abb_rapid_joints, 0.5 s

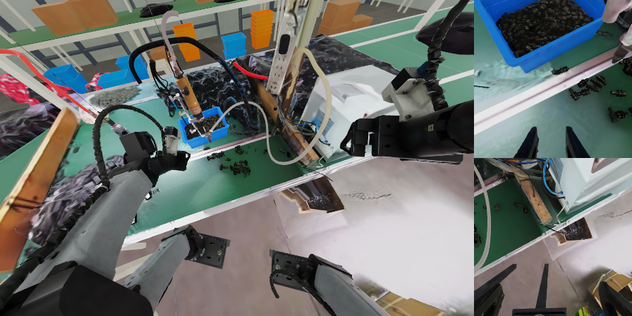R joints -12 76 98 -85 -5 -12, 270 -224 302, 46 -1 -89, 1 -100 2, 93. L joints 33 67 38 -21 22 23, 293 298 119, 71 1 -71, 3 -100 1, 28. Camera 56 1 550, 50 17 -85, 19 -98 -8
T_ROB_R: MoveAbsJ [-12.0,76.3,97.9,-84.5,-4.9,-11.7], vmax, fine, tool0;
T_ROB_R: g_MoveTo 93.2;
T_ROB_L: MoveAbsJ [32.7,66.7,38.5,-21.4,22.0,22.6], vmax, fine, tool0;
T_ROB_L: g_MoveTo 28.2;

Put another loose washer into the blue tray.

T_ROB_L: MoveAbsJ [-0.4,63.0,33.2,-19.5,-17.2,-19.8], vmax, fine, tool0;
T_ROB_L: g_MoveTo 29.4;
